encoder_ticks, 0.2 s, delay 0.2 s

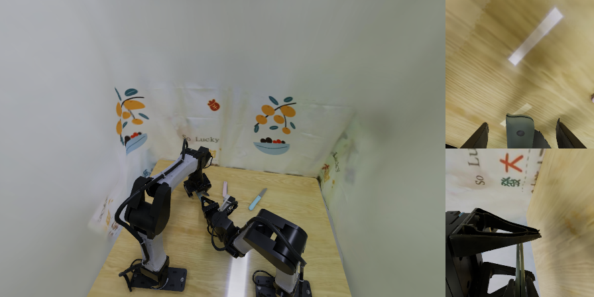R joints 58 107 28 67 22 94, 282 99 104, 80 57 -18, -15 -11 -98, 9. L joints -17 107 84 -70 3 -51, 315 128 90, -7 -3 -100, 57 -82 -2, 61. Camera -67 3 838, 67 4 -74, 8 -100 2
2703,3262,2363,2811,2300,3120,9,1856,3269,3000,1252,2084,1467,61

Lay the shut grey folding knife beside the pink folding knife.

2703,3262,2363,2811,2295,3120,0,1851,3251,2992,1248,2083,1455,38
